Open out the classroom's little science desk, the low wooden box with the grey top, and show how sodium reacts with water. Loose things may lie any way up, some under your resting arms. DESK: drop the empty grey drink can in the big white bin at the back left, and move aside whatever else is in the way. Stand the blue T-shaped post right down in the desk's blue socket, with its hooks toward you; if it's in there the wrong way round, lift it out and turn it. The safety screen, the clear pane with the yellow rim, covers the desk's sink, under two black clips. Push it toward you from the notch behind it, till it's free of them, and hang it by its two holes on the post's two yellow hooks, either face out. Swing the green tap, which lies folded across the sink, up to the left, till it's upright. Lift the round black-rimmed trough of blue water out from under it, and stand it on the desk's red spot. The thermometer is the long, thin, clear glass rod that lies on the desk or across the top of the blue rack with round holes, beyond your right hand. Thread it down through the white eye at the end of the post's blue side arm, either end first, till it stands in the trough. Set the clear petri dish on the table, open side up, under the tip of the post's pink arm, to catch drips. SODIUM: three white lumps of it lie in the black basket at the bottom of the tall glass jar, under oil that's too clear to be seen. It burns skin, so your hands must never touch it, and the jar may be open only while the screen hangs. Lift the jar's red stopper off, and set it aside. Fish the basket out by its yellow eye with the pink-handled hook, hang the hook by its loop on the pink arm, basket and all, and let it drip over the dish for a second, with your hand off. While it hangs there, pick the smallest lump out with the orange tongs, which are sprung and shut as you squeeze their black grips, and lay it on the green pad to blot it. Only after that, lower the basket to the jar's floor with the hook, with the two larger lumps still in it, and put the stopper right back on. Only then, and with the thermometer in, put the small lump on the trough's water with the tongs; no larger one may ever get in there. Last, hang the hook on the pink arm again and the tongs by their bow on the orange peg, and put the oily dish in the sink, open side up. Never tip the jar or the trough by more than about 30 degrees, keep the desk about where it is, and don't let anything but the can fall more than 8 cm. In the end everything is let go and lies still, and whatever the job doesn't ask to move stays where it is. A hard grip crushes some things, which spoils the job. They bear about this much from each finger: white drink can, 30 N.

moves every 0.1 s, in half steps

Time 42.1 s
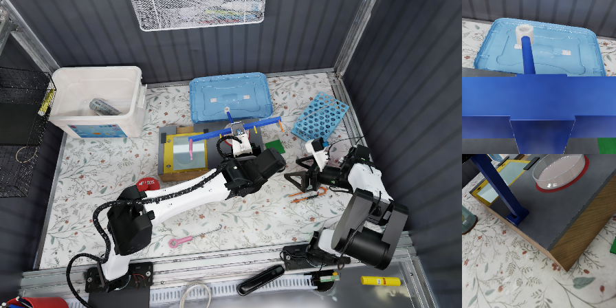C563 R540697338416538538553546571093 L498679355488544589598489518015

L492462501493514485490
L490462499493514485490
L486460497495512486490
L484460497499508488490
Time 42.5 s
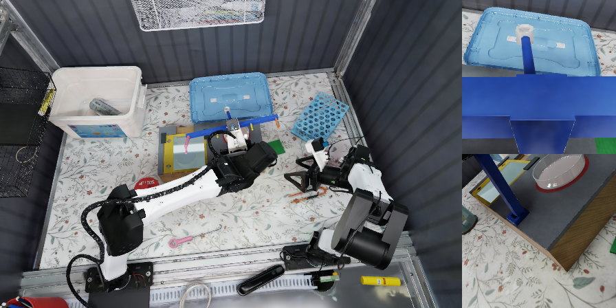C563 R540697338416538538553546571093 L497680357495549587598485514015

L482458495501506492490
L484456495502504494490
L487456493
L487456491
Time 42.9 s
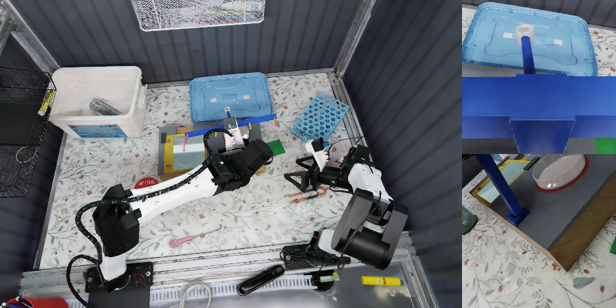C563 R540697338416538538553546571093 L497680357498551586598483512015

L487456491
L487456491
L487456491
L487458493506498498490
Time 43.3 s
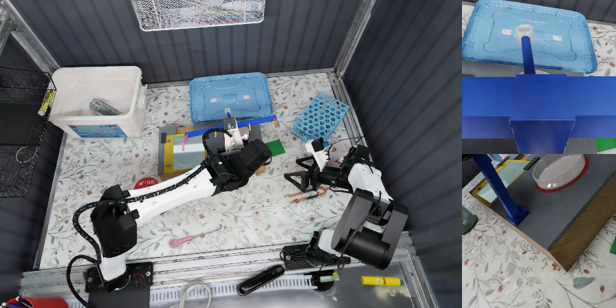C563 R540697338416538538553546571093 L496680356500553585598484510015

L490458497508496497490
L494458504510494495490
L496458506510494495490
L495460510513494493490
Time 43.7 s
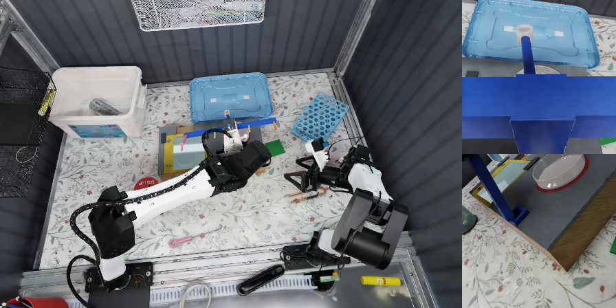C563 R540697338416538538553546571093 L496680354499554584599486510015

L497460512513494493490
L499462512513494491490
L501468512511494493490
L503476510509496493490
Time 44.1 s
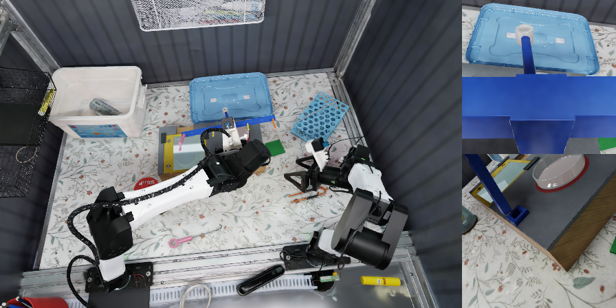C563 R540697338416538538553546571093 L495677355498551586598485511015

L505482508507498493490
L504492506
L502496502
hold
